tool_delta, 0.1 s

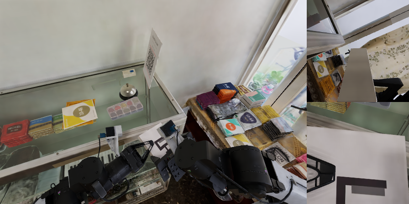R 37 448 223, -54 58 61, 74 -2 67, 94. L -12 439 233, 75 3 66, 30 -90 -30, 17. Camera 862, 0 73 69, 100 0 0

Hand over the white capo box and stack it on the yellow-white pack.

R497501479500507500501 L504504499499501500483
